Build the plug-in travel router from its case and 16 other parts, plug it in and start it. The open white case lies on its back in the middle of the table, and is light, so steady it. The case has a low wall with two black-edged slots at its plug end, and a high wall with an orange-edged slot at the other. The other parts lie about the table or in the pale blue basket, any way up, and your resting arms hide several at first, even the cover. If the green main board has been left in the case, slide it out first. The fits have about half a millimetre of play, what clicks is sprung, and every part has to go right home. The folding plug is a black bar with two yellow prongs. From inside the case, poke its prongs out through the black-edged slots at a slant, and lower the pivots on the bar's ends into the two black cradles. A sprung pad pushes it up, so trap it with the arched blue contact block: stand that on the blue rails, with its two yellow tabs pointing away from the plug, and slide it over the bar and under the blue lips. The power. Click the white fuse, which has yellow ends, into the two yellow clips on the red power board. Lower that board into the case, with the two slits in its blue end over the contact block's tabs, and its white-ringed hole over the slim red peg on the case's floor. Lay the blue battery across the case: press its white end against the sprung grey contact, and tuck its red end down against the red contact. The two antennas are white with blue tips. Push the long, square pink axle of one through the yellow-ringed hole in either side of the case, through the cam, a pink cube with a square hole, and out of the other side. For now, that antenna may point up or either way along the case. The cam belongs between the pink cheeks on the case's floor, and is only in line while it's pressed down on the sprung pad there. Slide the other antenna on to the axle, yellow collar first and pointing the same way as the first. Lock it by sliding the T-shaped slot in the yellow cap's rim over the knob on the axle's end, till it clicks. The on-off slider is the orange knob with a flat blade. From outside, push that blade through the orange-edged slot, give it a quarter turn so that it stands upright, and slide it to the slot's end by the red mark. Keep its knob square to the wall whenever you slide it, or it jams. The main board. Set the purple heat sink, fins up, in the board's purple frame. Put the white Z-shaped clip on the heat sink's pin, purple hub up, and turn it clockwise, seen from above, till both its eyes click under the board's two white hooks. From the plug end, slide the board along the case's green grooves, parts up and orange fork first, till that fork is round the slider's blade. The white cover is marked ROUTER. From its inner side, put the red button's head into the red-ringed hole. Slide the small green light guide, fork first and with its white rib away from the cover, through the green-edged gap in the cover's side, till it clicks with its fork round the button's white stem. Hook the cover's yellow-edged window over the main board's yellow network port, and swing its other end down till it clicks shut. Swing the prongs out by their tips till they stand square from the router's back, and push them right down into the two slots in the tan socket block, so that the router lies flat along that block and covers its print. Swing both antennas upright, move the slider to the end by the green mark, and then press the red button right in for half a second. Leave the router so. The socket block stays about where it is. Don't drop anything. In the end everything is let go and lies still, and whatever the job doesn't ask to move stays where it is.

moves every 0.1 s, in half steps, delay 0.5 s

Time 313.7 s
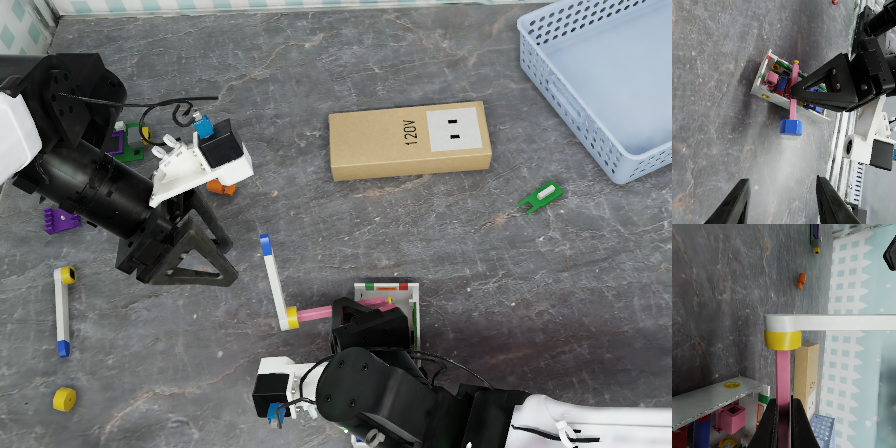C561 R485655307460548578493413549009 L460637312566573480523456413047

L524508493489498487500
L518504495489496487500
L516502493489496487500
L516502493489496487500
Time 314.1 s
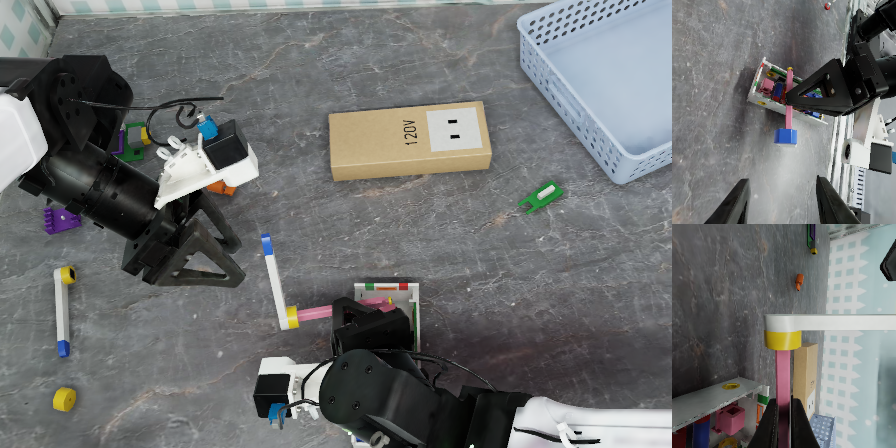C561 R485655307459546578494413549009 L462637311567571480520456412047

L516502491489496487500
L516502491487496487500
L514502493489496489500
L510500497494498492500
